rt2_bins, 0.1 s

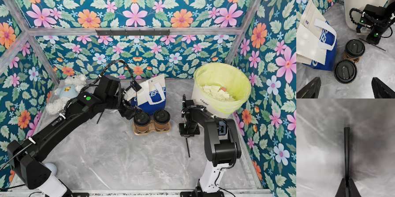R 313 -282 14, -1 0 -100, 0 -100 0, 6. L 342 -9 277, 39 -66 -64, -86 -51 0, 82. Camera -113 -57 895, 62 -1 -78, -1 -100 0

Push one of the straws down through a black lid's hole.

0 126 132 139 129 122 130 255 128 128 128 128 128 128 24
